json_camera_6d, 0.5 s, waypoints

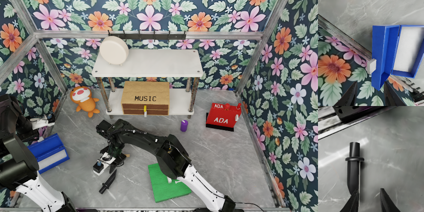R -231 285 834, -37 87 34, -86 -46 24, 33. L -574 135 845, -13 49 86, 55 76 -35, 42. Camera 883, 1 -64 -76
{"right": {"position": [-0.231, 0.285, 0.834], "rotation": [-0.357, 0.200, -0.912, -0.857, -0.459, 0.235], "gripper": 0.033}, "left": {"position": [-0.574, 0.135, 0.845], "rotation": [0.827, -0.425, 0.368, 0.547, 0.759, -0.354], "gripper": 0.042}}

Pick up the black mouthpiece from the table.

{"right": {"position": [-0.214, 0.300, 0.829], "rotation": [-0.407, 0.163, -0.899, -0.862, -0.394, 0.319], "gripper": 0.034}, "left": {"position": [-0.574, 0.135, 0.845], "rotation": [0.827, -0.425, 0.368, 0.547, 0.759, -0.354], "gripper": 0.042}}
